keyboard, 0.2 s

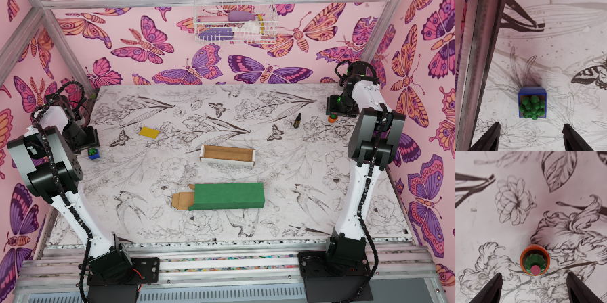R 418 819 707, 5 94 35, 99 0 -14, 62. L -492 816 540, -6 98 17, 94 0 33, 62. Camera 877, 0 84 54, 100 0 0

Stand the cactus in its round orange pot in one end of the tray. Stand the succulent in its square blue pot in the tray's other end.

R> f8 w1 L> a1 f8 w2
